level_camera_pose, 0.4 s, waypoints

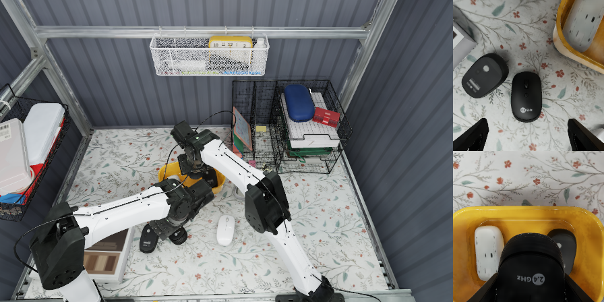R -107 767 553, -15 92 36, 95 3 31, 59. L -162 779 351, -26 93 27, 73 1 68, 85. Camera 886, 1 77 63, 100 -1 0
R473692388485592536595503531059 L459695338474593527573501568085

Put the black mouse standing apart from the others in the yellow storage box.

R472706388485592536595504531018 L459708338474593527575502566086
